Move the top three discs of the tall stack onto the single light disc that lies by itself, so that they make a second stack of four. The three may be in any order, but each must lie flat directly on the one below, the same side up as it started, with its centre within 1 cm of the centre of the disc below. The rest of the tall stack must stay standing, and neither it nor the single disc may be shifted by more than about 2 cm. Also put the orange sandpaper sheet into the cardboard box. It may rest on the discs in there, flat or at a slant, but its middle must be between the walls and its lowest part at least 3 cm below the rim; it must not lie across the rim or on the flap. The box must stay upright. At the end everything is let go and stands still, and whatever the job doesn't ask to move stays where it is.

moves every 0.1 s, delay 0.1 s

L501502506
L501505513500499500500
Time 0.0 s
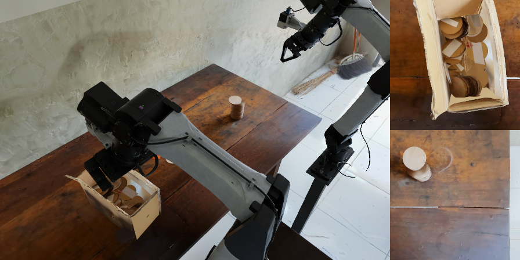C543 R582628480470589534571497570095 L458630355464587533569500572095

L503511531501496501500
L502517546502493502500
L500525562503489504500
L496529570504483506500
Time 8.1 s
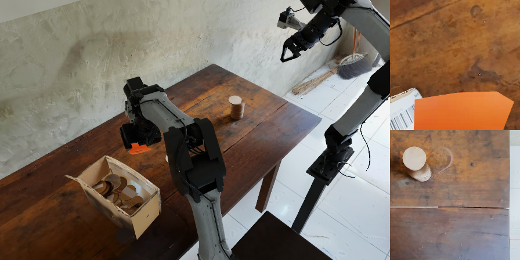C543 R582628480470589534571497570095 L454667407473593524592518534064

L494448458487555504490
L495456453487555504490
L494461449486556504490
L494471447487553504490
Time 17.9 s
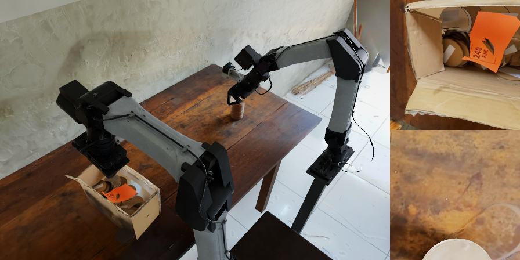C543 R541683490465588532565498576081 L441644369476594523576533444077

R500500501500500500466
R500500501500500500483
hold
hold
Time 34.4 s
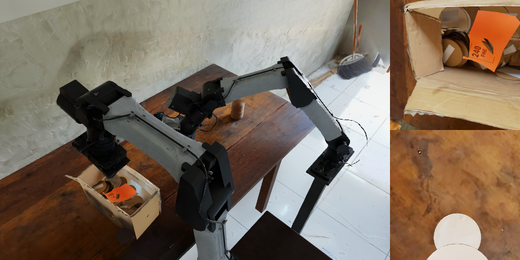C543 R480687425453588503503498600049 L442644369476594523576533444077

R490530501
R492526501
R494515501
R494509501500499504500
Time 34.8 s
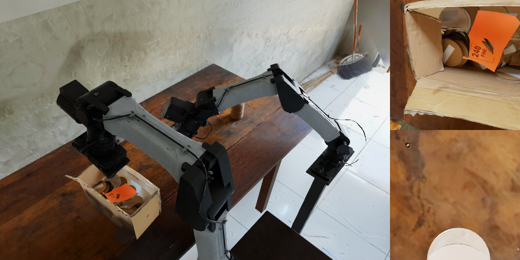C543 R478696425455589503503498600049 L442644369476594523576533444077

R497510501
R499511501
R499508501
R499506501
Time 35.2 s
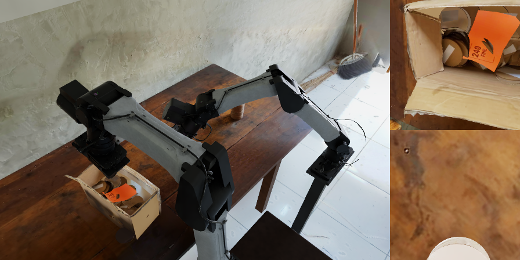C543 R477697425453588503503498600049 L442644369476594523576533444077

R501507501
R502507501
R502506501
R501503501
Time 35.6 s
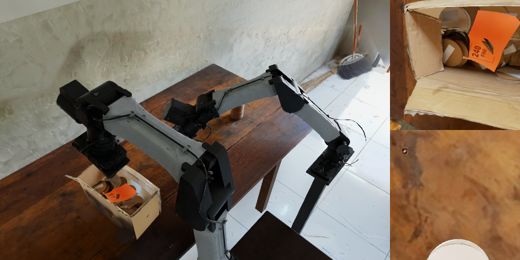C543 R477699426453588504504498600049 L442644369476594523576533444077

R499501500
R500501499500499500532
R500501499500500499532
R501501499500500499519
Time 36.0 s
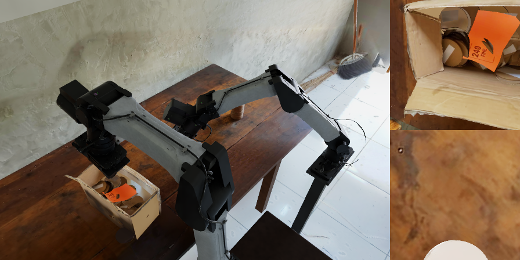C543 R477699426453588504504498600079 L442644369476594523576533444077

hold
hold
R500498499
hold
R500493499
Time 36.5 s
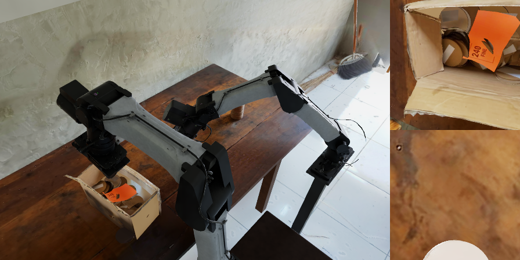C543 R477699426454589504503498600080 L442644369476594523576533444077

R499487500
R500472500
R501460500
R514454500
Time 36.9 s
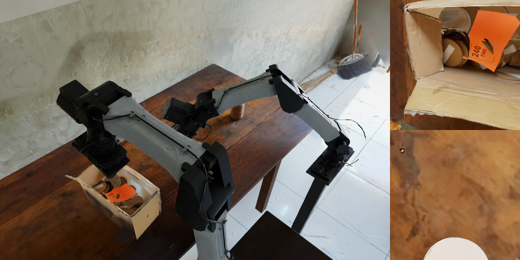C543 R477695426454589504503498600080 L442644369476594523576533444077

R525451499
R530456499
R525459499499500503500
R513468500499500504500
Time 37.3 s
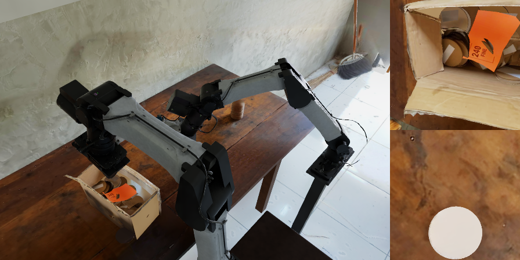C543 R484687426456590504503498600080 L442644369476594523576533444077

R507479500500500503500
R503484499
R503485499
R503485500
R503485500
R503485500
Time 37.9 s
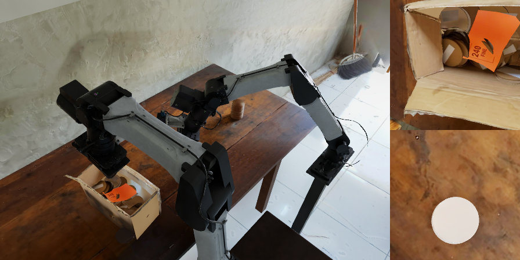C543 R485685426456590504503498600080 L442644369476594523576533444077

R501486500
R500491500
R500498500
R500503500
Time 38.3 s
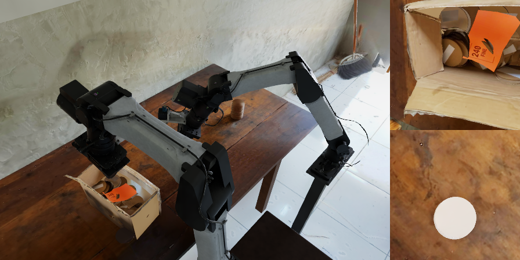C543 R486680426453588504503498600080 L442644369476594523576533444077

R500504500
R499503500
R499503500
R499503500
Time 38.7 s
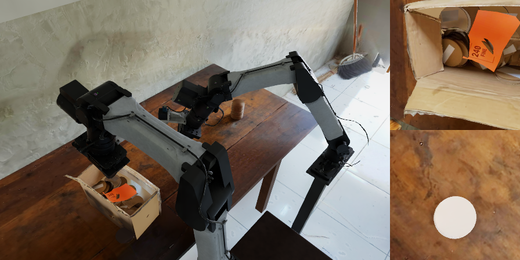C543 R486681426453588504503498600080 L442644369476594523576533444077

R499503500
R499502500
R499502500
R499503500
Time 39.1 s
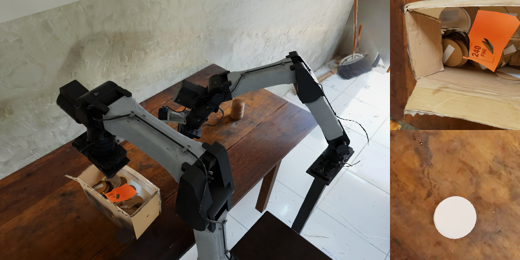C543 R486681426453588504503498600080 L442644369476594523576533444077

R499502500
R499502500
R499502500
R499502500
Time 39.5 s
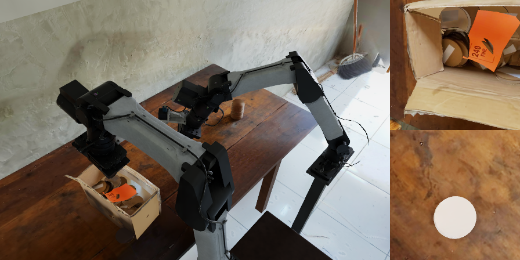C543 R486681426453588504503498600080 L442644369476594523576533444077

done
